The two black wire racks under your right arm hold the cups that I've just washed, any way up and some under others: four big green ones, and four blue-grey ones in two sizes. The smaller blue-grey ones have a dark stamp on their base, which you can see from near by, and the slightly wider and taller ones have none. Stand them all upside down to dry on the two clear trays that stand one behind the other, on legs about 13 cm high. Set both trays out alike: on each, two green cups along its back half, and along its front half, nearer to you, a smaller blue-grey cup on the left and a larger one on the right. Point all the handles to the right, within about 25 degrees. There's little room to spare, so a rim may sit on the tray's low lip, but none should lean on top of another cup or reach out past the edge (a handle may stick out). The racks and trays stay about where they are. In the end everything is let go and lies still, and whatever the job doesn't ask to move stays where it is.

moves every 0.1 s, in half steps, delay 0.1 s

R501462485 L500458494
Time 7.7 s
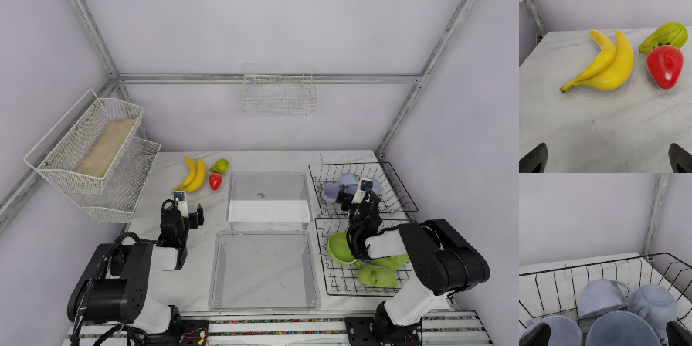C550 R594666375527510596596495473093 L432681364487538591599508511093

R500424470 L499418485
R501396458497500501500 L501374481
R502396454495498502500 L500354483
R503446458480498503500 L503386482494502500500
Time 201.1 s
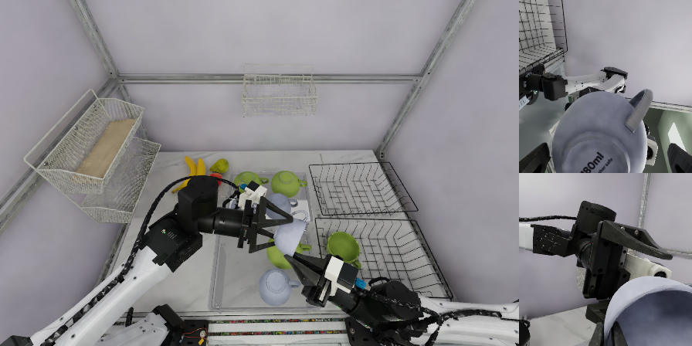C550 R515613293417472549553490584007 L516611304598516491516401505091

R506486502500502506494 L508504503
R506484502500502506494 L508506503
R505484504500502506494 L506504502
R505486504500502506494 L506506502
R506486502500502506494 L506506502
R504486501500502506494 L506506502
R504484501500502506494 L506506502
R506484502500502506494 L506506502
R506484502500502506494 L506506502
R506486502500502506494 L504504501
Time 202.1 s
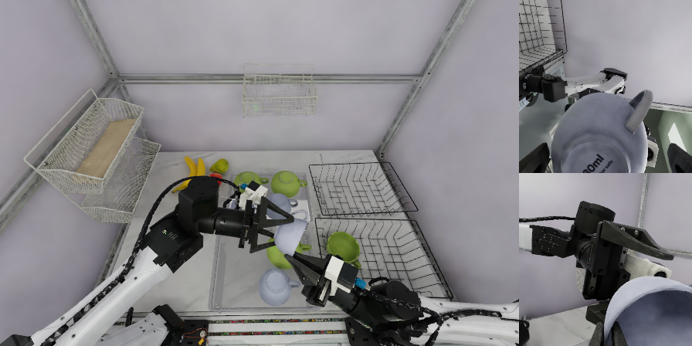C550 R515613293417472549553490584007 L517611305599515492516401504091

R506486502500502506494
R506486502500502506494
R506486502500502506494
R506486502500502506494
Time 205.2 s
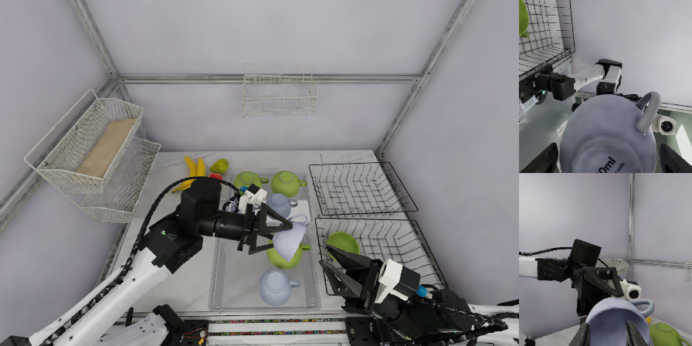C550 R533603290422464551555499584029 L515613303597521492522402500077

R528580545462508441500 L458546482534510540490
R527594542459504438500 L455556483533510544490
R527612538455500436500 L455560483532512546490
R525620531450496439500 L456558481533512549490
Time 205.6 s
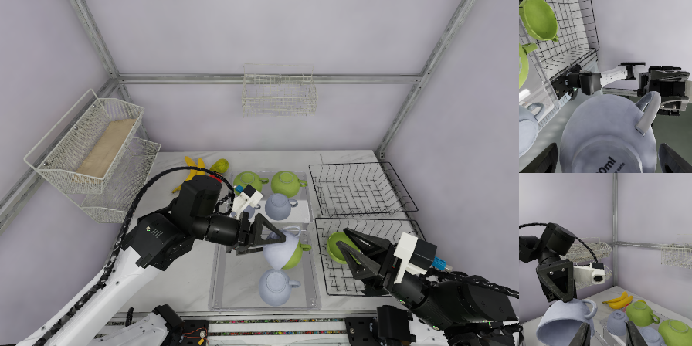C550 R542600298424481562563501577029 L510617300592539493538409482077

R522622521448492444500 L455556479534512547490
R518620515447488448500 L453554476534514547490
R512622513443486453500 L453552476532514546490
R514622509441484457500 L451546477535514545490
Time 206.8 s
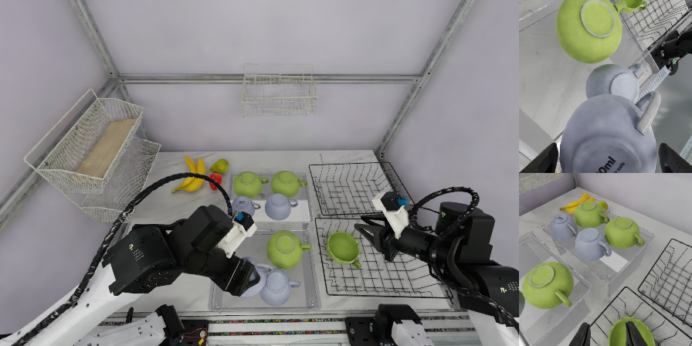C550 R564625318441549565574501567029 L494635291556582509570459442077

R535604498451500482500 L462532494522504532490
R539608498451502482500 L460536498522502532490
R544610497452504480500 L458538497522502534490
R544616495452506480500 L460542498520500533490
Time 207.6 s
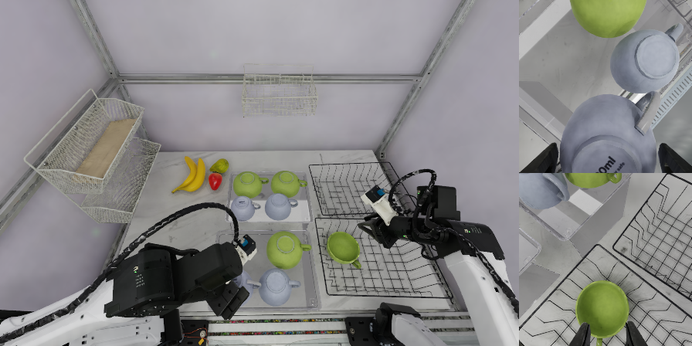C550 R578648328459577549578501563030 L487643286536590523569491428077

R532606482460506487500 L477542511509492516490
R534612483458508487500 L478550507507494515490
R527602478459506489500 L485538505507496511490
R523592472463506491500 L493520508506496507490
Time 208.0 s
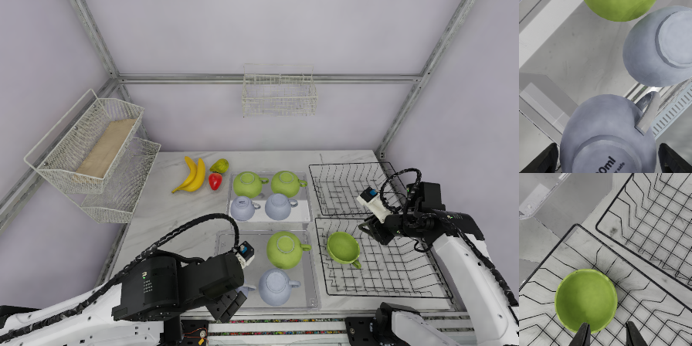C550 R583658332467584543580501560030 L484649286530592526570497429077

R520582469466506494500 L495508509507494505490
R517582466465506496500 L495506509507494505490
R514580462465504496500 L493506508505494504490
R511574459467504498500 L492508510504494506490
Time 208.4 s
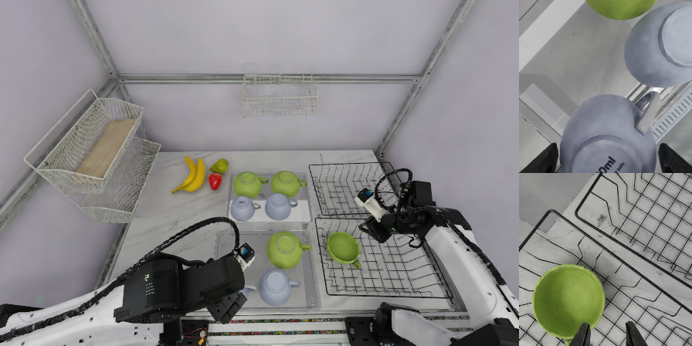C550 R586664334473588539581499558030 L484650286530591527570498429077

R508568456468504499500 L490508509504496506490
R505566453468504501500 L490510509504496508490
R503566452468504501500 L490510509504496508490
R503564452468504501500 L491510507504496508490
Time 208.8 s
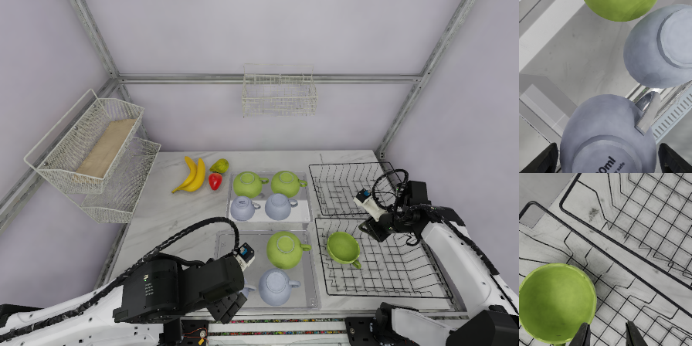C550 R588668336476589538582497558030 L484649286531591527570497429077

R504566450467504503500 L491510507504496508490
R501560447469502503500 L490510509504496508490
R497554444468502505500 L490510509504496508490
R496550443470502506500 L490510509504496508490
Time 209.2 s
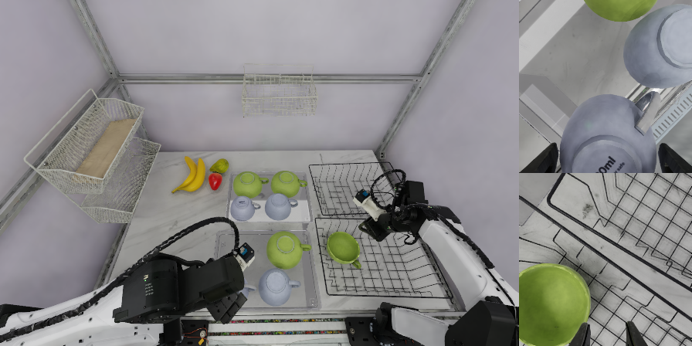C550 R590670337478590537582496557030 L484649286531591527570497429077

R496548443470502506500 L491510507504496508490
R494548442470502506500 L491510507504496508490
R494548442468502505500 L491508507502496505490
R494548442468502505500 L492508505502496505490
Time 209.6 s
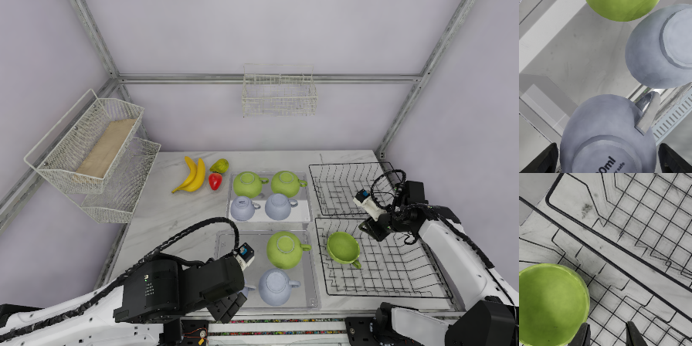C550 R590670337478590537582496557030 L484650286531591528570498429077

R494548442468502505500 L492508505502496505490
R492548442470502506500 L494506504502496505490
R492546442470502506500 L493506506502496505490
R492546442470502506500 L493506506502496505490
R492546442470502506500 L493506506502496505490
R492546442469502508500 L493506506502496505490
R492546442469502508500 L493506506502496505490
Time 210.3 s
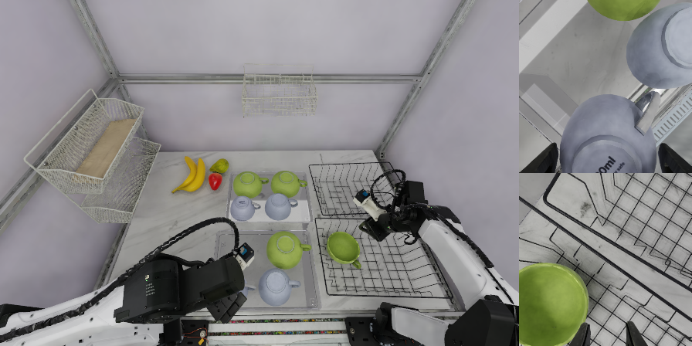C550 R590671337479591537582496557030 L484650286530591528570499429077

R492542446472502507500 L494506504
R492536448474500507500 L495506502
R492536448474500507500 L496506500
R491534450475500505500 L496504499
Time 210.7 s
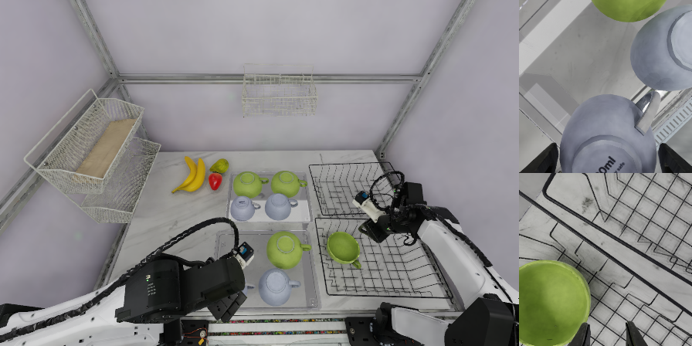C550 R590672336479591536582497557030 L484650287529591529571500430077

R491534450475502505500 L496504499
R491534450475502505500 L496504499
R491534450474500507500 L496504499
R491534450475500505500 L496504499
R491534450475500505500 L496504499
R491534450475502505500 L496504499
R491534450474500507500 L496504499
R491534450474500507500 L497514501500504504490
R491534450475500505500 L498522506504506508490
R491534450475500505500 L500518506504506506490
R491534450475502505500 L505514508506506502490
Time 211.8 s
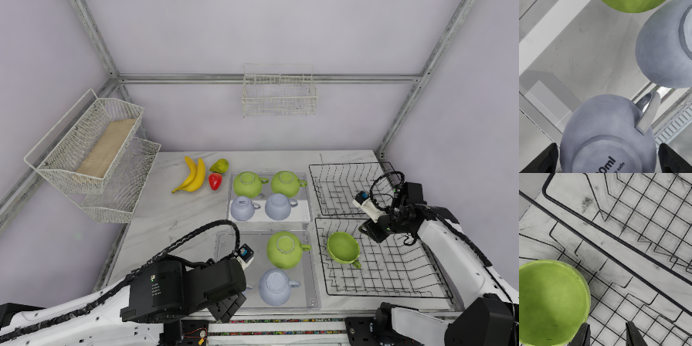C550 R590672336479591535582497557030 L483652287526592529571502430077

R491534450475502505500 L510510508504506500490
R491534450475502505500 L508510507504506500490
R491534450475500505500 L509508505504504500490
R491534450475500505500 L509510505
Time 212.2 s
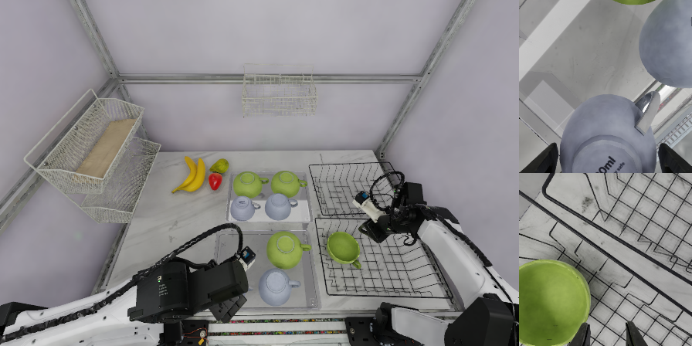C550 R590672336479591535582497557030 L483655287524592529570504428077

R491528454476500506500 L507506505
R493524461479502505500 L507508505
R493524461481502506500 L507506505
R493522461481500506500 L507504505
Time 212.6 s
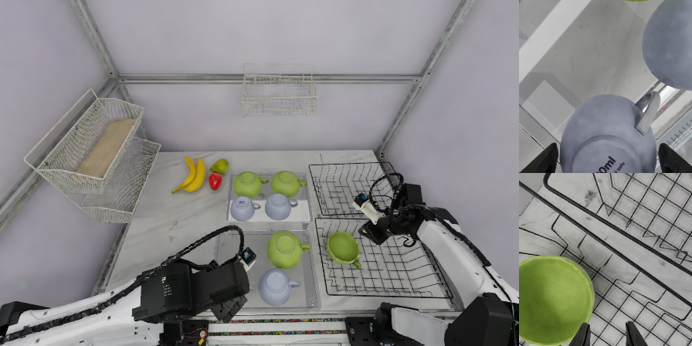C550 R590673335478592533582499557030 L483658288523592530570506428077

R493522461481500506500 L505498504
R492522463481500506500 L504496501
R494522464481502506500 L504496501
R494522464481502506500 L504496501
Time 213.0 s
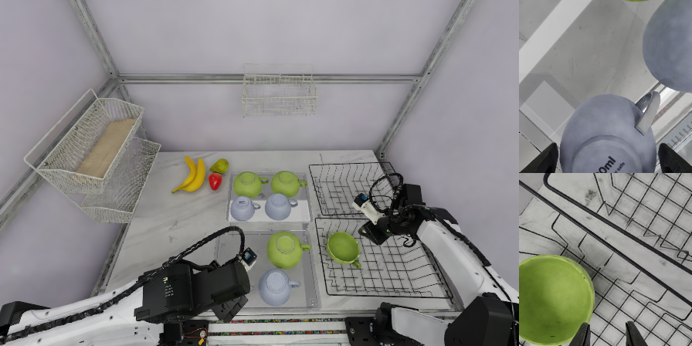C550 R590673335478592533582499557030 L483658288524592530570506428077

R492522463481500506500 L503496503
R492522463481500506500 L503496503
R494522464481502506500 L504496501
R492522463481500506500 L504496501
R492522463481500506500 L504496501
R492522463481500506500 L503496503
R494522464481502506500 L503496503
R494522464481502506500 L504496501
R494518466483500505500 L504496501
R494516470485500505500 L504496501
R495514473485502505500 L501496503
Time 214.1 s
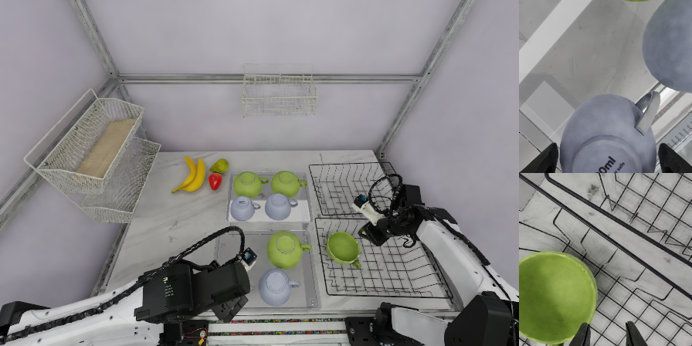C550 R590674333478593531582501557030 L483658288524592530570506428077

R495514473486502503500 L503496503
R495514473488500504500 L504496501
R495514475488500504500 L504496501
R495514475488500504500 L504496501
R495512475488502504500 L503496503
R495512475488502504500 L501496503
R495512475488500504500 L504496501
R495512475488500504500 L504496501
R495512475488500504500 L504496501
R495512475488502504500 L503496503
R495512475488502504500 L502496501
R495512475488502504500 L502496501
R495512475488500504500 L504496501
R495512475488500504500 L502496501
R496512477488500504500 L501496503
R496510482490500503500 L503496503
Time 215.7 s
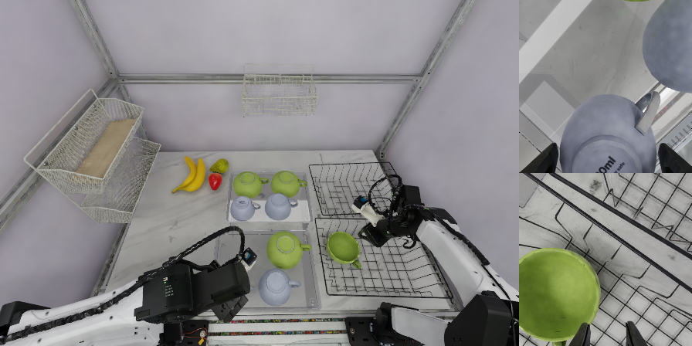C550 R589675332478593529582502557030 L483658288524592530570506428077

R496510482490502503500 L504496501
R495508483492502504500 L504496501
R495508483492500504500 L502496501
R492526482490500503500 L504496501
R487544482491502501500 L503496503
R483556487491502501500 L501496503
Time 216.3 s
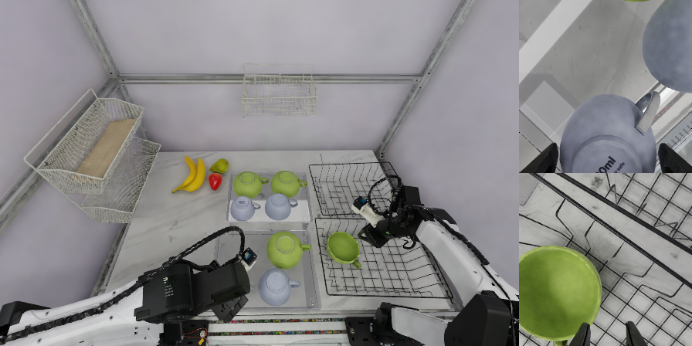C550 R589676331478593528582503557030 L483658288524592530570506428077

R484552496 L502496501
R490536505 L504496501
R495528509 L504496501
R495524509 L501496503
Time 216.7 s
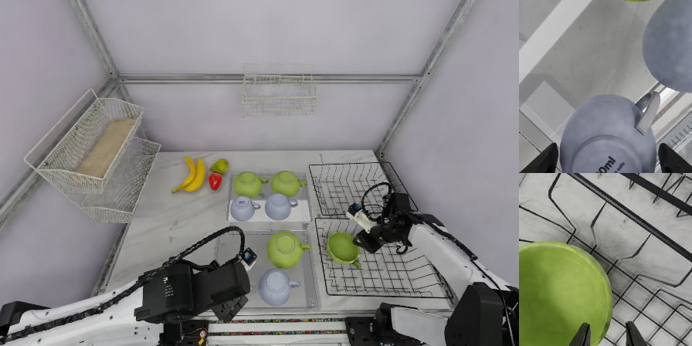C550 R587684330477594525582505556030 L483658288524592530570506428077

R493526506 L501496503
R493522502 L502496501
R495522502 L504496501
R495522502 L504496501
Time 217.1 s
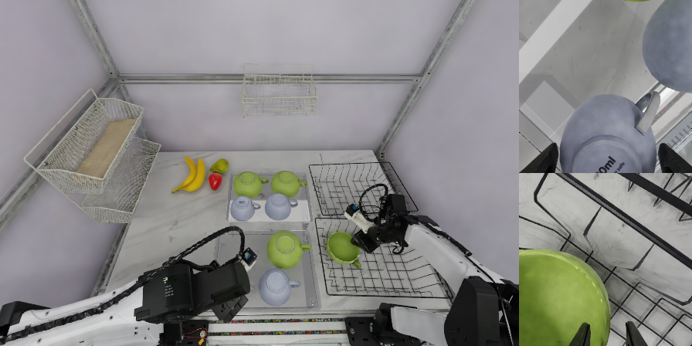C550 R587686331477594526583505556030 L483658288524592530570506428077

R494524500 L502496501
R494520498 L501496503
R495512496 L503496503
R497508497 L504496501
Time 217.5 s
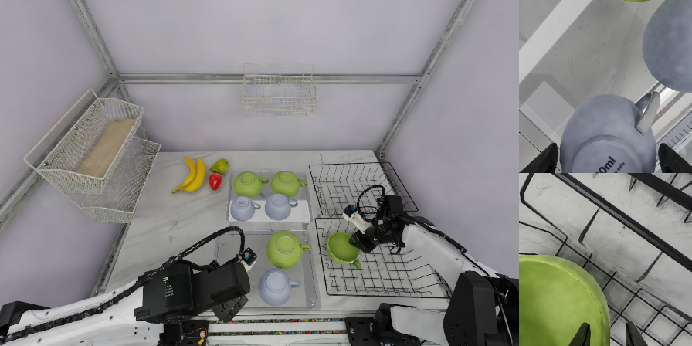C550 R586689332477594526583504556030 L483658288524592530570506428077

R498508495 L502496501
R498508493 L502496501
R496508492 L501496503
R496508492 L502496501
R496508492 L502496501
R496508492 L502496501
R496508492 L501496503
R498508493 L504496501
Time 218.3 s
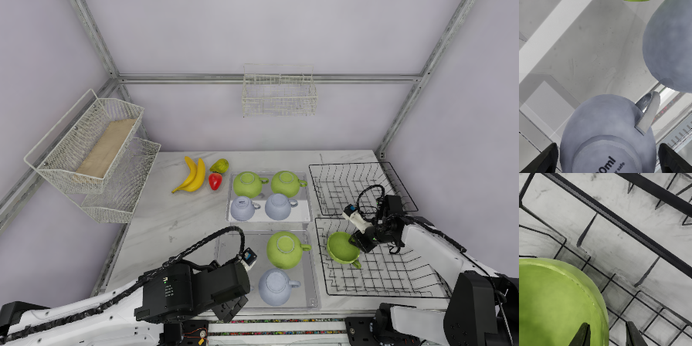C550 R586689332478594526583504556030 L483658288524592530570506428077

R500506494 L504496501
R500502496 L504496501
L503496503
L503496503
L502496501
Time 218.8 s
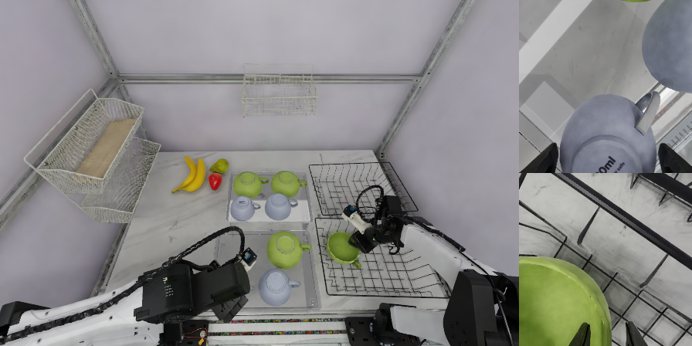C550 R586690332478594525583505556030 L483658288524592530569506428077

hold
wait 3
R501502498500500500470 L501498503501502498514
R501500498500500500470 L502498501501502498513
R501500498500500500488 L502500501501502498512
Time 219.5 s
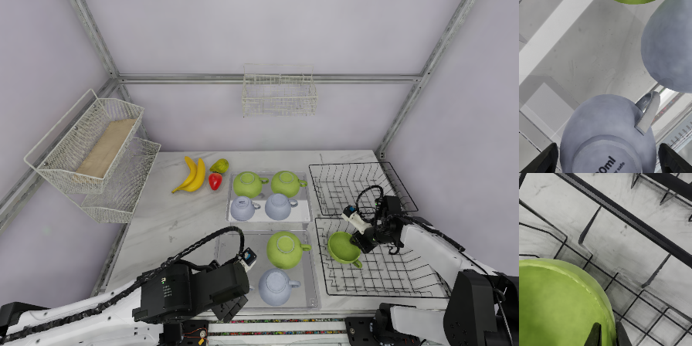C550 R586690332478594525583505555011 L484658288525592531569505428083

R501500498498500499492
R501500498498500499492 L496506499
R501500498498500499492 L496506499
R509470499500498500492 L492484493
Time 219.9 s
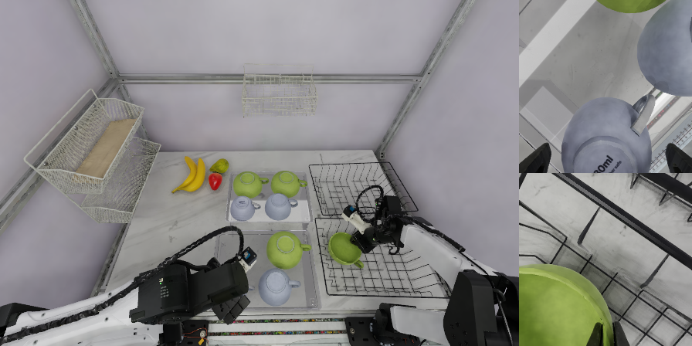C550 R586690332478594525583505555010 L484657288527591532569505428088

R518438503 L489460490
R519408505 L488442487501504503500
R518382515508500503492 L488436487504508501500
R495380509505498508492 L488456487510514502460
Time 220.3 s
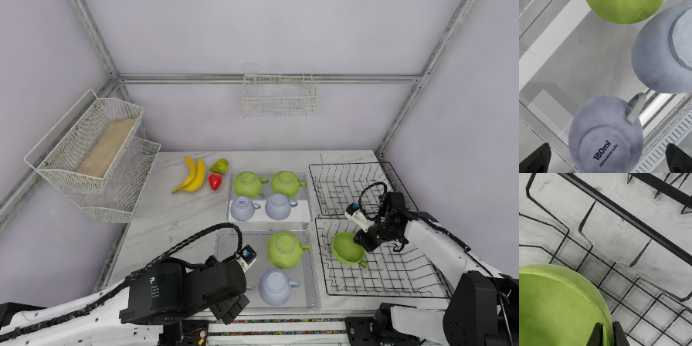C550 R588684331479595522583506555010 L485651288530590533567504426088

R474390490499498515492 L488470491515520501460
R466418483494498517492 L489482494512520502474
R449424477490500522492 L494482498515520499495
R432424475488502527492 L499486497518524498500
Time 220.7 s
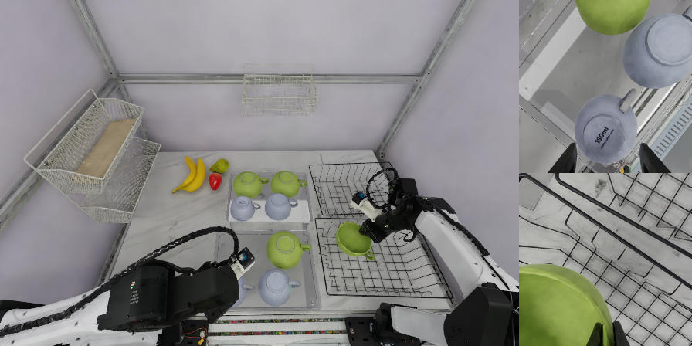C550 R587671332477595521583508555010 L484646287535587536561508421046

R425420479489502530492 L505486498520526497500
R420418479486504533492 L507488498523526496500
R418422474482506536492 L511490500523526496500
R416426473480506535492 L513490500524526494500
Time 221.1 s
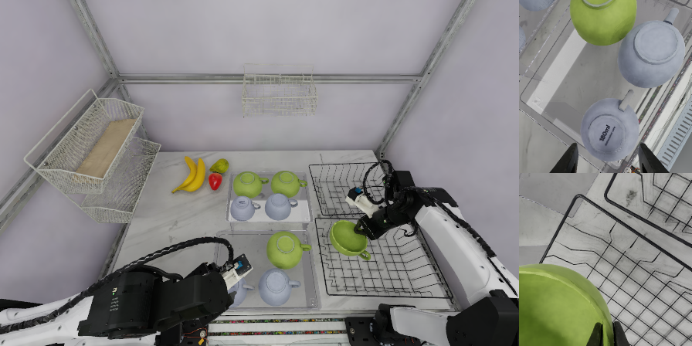C550 R578662329469594515582518554010 L484643286543581540552514416045

R413428470477508538492 L515488501525524495500
R409426469475508540492 L517486500526526493500
R412426472475508538492 L519484501526524493500
R409426470475506540492 L518484503529524491500
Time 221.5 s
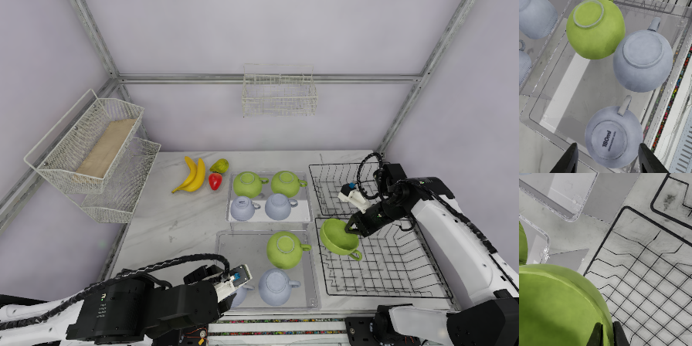C550 R569655325460591507581531550010 L484641286550575543543521412045

R407426470474506542492 L519482501529524491500
R413430470475506540492 L519482501529522491500
R411430469472508541492 L519478501529522490500
R407428470471508543492 L521478501531522490500
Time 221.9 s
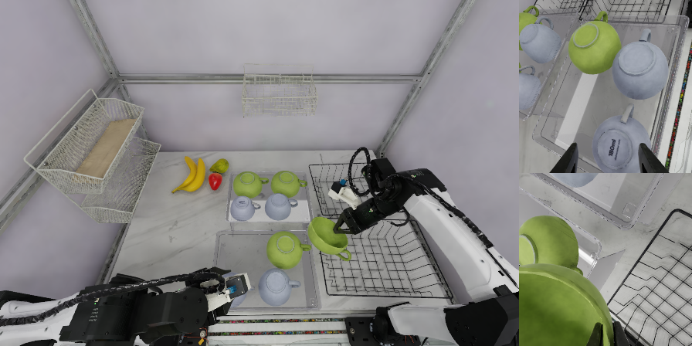C550 R557649322450586497577546544010 L486639286558567546533532411045

R412430472474506542492 L519478501529520490500
R408430472471506543492 L522476499532518488500
R404428471471506545492 L522474499534520489500
R412430474472506541492 L522474499530516488500
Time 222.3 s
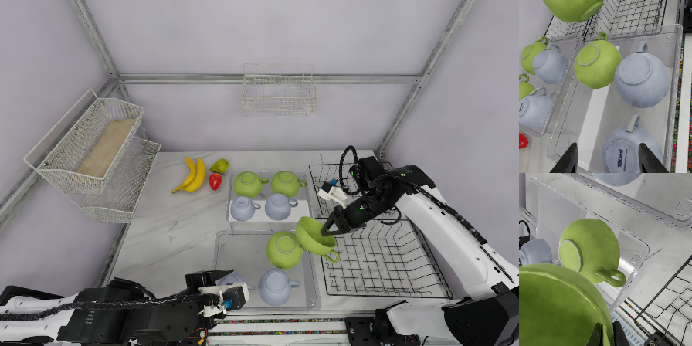C550 R545643317439578487571561534010 L487637286567556549524546414045

R407428476473506543492 L521470501532516488500
R403426481473508545492 L522468499535516485500
R410428484477506545492 L520470499530514488500
R406430482474506546492 L520468497533514487500
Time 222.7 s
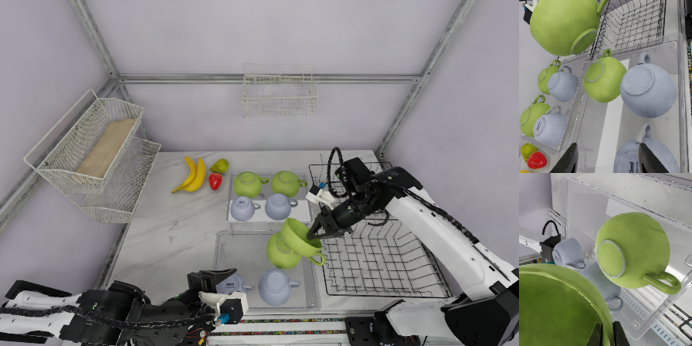C550 R533639312431569478566572522010 L489635286573545551520558421045

R403434481471506545492 L522464498535514485500
R413440481474502542492 L520468497531512486500
R410438477473502543492 L522462498536510483500
R408436479473504545492 L523456496541510481500
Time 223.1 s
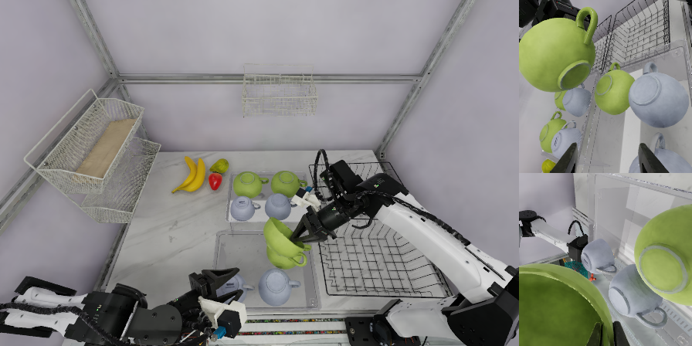C550 R523637309424560473559580510010 L490633286578535553517568429045

R425440483480502542492 L521462495532510484500
R424430480481500544492 L518456496534506483500
R423420482484500548492 L520448497537506480500
R437422485490498543492 L517460495530504481500
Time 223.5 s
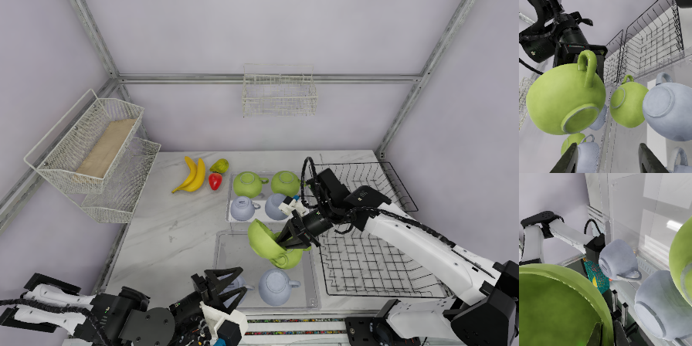C550 R511638306418548469553584492010 L493630285582520555518580443045

R457424488499494538492 L517454495535504481500
R477422498506494534492 L520444492538502478500
R487428500512492532492 L522440491544500478500
R493436495513492528492 L522436491547498477500
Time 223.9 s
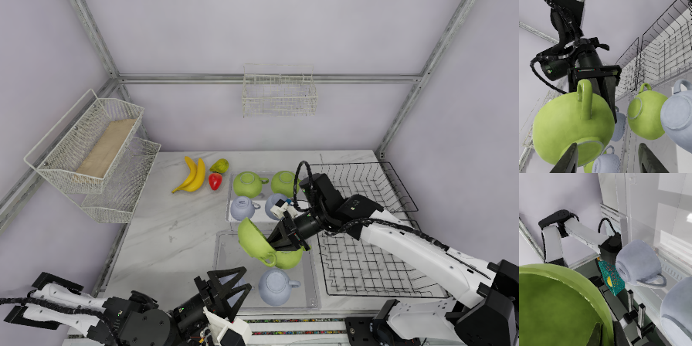C550 R505636305415541468548586484010 L496627285582505556522589459045

R494438493514490526492 L515442493534498478500
R496440492512490526492 L514442492529496479500
R496440492514490526492 L512444492527496480500
R496440492514490526492 L514450492524496481500
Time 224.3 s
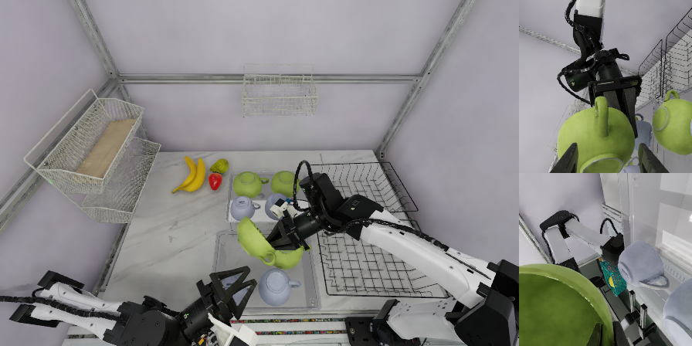C550 R505636305414541468547587484010 L498622285580490559529593477045

R496440492514490526492 L509462493518498485500
R496440492514490526492 L507462492516498487500
R496440492514490526492 L507462492514498486500
R496440492514490526492 L510466491515496488500
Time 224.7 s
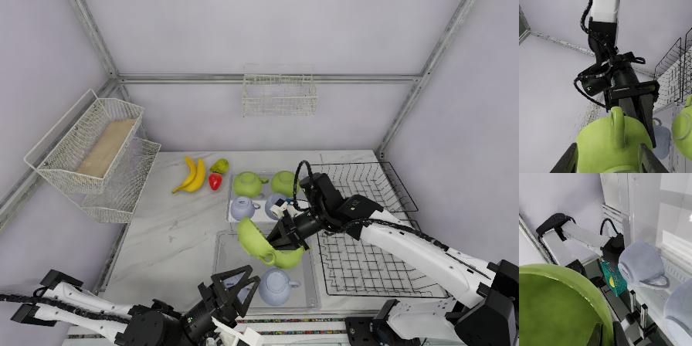C550 R505636305414541468547587483010 L499618285577481561533594488045

R496440492514490526492 L512470490517496489500
R496440492514490526492 L508474490512498490500
R496440492514490526492 L503478492508502490500
R496440492514488526492 L498480493503504491500
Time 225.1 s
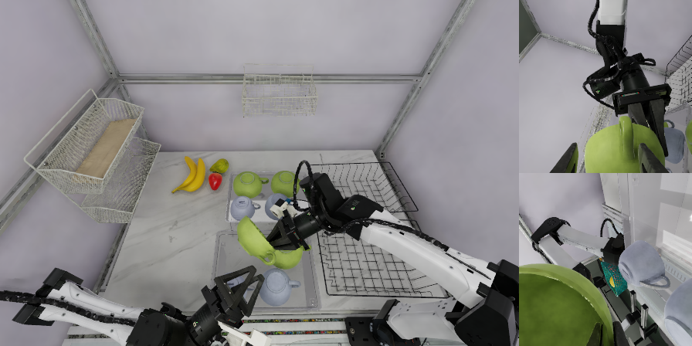C550 R505636305414541468547587483010 L501616285574476563534594496045

R497440490516488527492 L501486492503506492500
R496440492516488527492 L503490492502506494500
R496440492516490525492 L503492491502506494500
R496440492516490525492 L505494491501506496500
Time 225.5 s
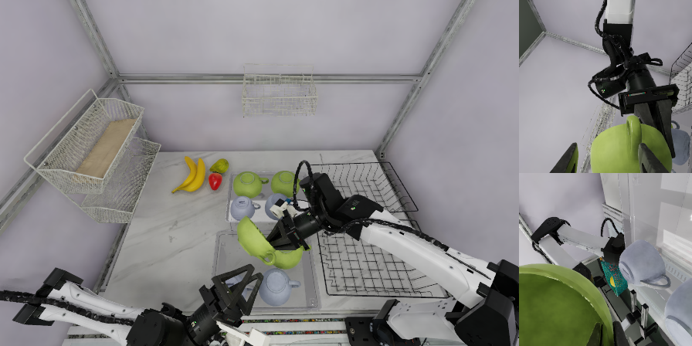C550 R505636305414540468547587483010 L500615285573474563537593496045

R496440492516490525492 L505496491501506496500
R496440492516490525492 L506496489503508497500
R496442492516490525492 L506496489503508497500
R496444492514490525492 L508496490503508497500
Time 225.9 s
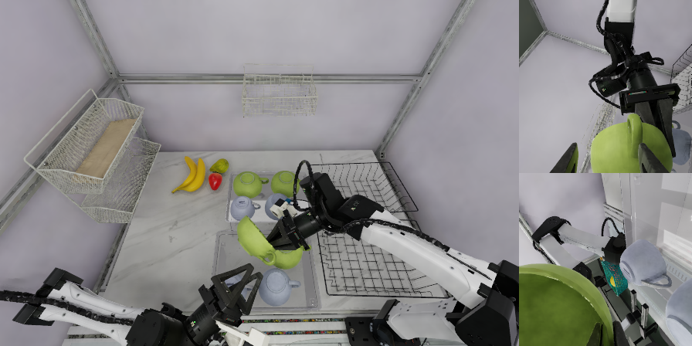C550 R505635305414539468546587484010 L500614285573473563537593496045

R497456497512492519492 L508496490503508497500
R496468500509492516492 L508496490501508496500
R495472502510494514492 L509496488501508496500
R495474502510494512492 L509496488503508497500
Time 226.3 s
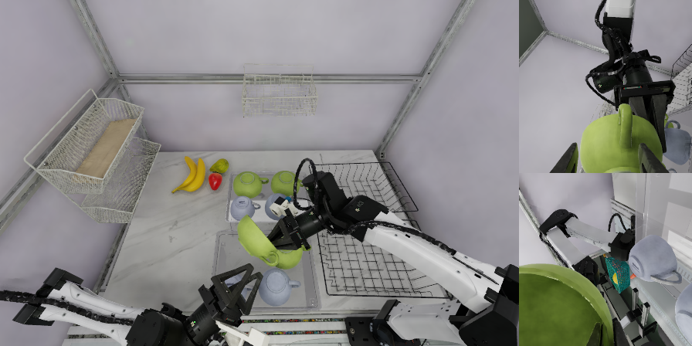C550 R505632304413536467542590486010 L500614285573473563537593496045

R497474503508496512492 L508496490503508497500
R497476503508496512492 L509498488503508499500
R497476503508496512492 L509498488503508499500
R497476503508496512492 L509498488503508499500
R497476503508496512492 L509498488503508499500
R497476503508496512492 L509498488503508499500
R497476503508496512492 L509498488503508499500
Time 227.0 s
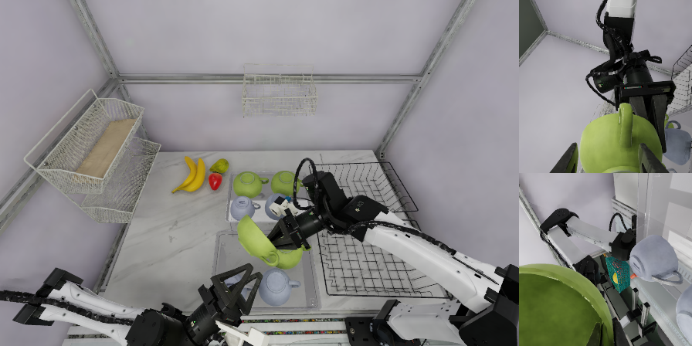C550 R505631304413535467541590487010 L500614285572473563538593496045

R497478503507496509492 L508498490503508499500
R499482504506498507492 L508498490503508499500
R499486504504500506492 L507498492503506499500
R500486504 L507498494
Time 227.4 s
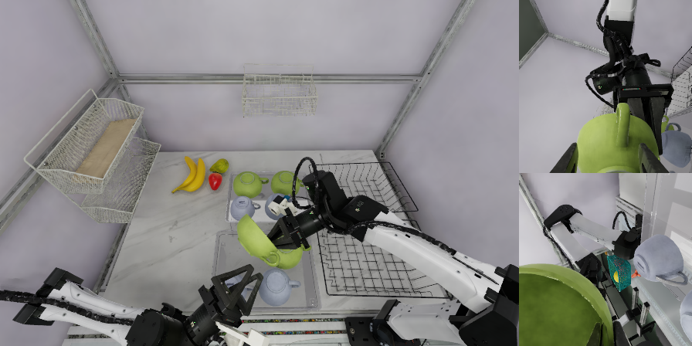C550 R504630303412534466539591489010 L500614285573473562538593497045

R500488504 L504500495
R501490503 L504500495
R501492503 L504500495
R501494503 L504498495
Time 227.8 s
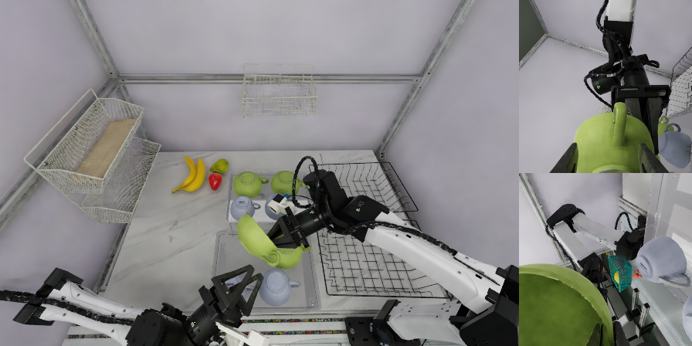C550 R504629304412532466537592491010 L500614285574472562538593497045

R501494503 L504498495
R501494503 L520502503505506504500
R501494503 L534506513508510512500
R501494503 L544506519510510514500
R501494503 L548502516506512513500
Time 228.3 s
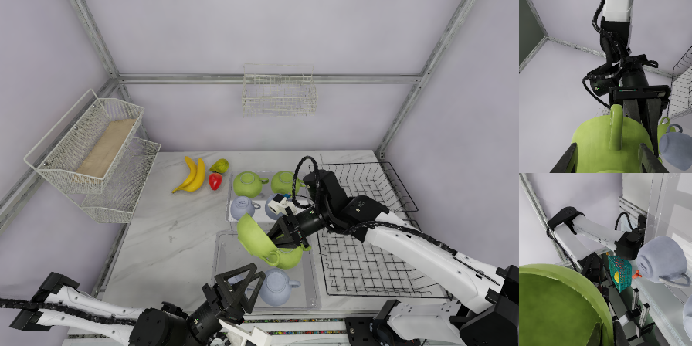C550 R504629304412532466537592491010 L501615286574472561536593498045

R501496503 L542490503502514505500
R499496502 L533480502500512500500
L525474503500510496500
L519468507498506493500
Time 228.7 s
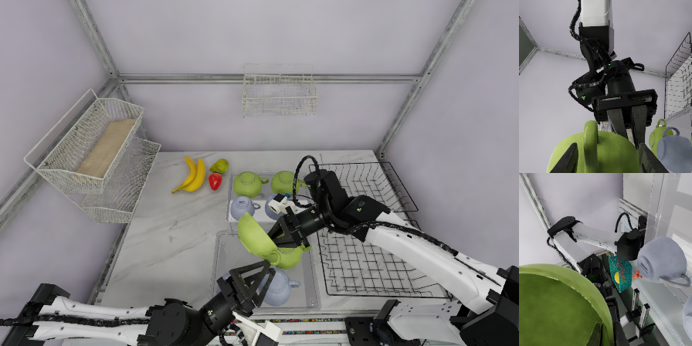C550 R504629304411532467537592491010 L508618289578478558527596501045

L514470507499506491500
L512468509499504491500
L511466510497504490500
L513466511497502490500
